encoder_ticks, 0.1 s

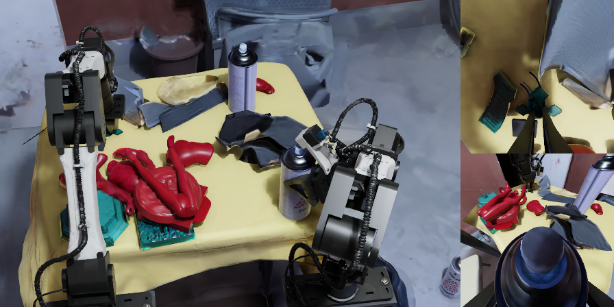R joints -29 59 24 -36 -60 -66, 219 -184 116, 56 69 -47, 76 -65 -4, 68. L joints -1 135 108 -54 1 5, 489 219 16, 15 -1 -99, -10 -99 0, 11. Camera -576 51 1125, 65 -8 -76, -12 -99 0
1722,2725,2316,1644,1361,1293,68,2034,3589,3273,1439,2054,2100,11

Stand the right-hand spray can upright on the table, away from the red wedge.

1718,2727,2294,1683,1336,1290,62,2034,3589,3273,1439,2054,2100,5
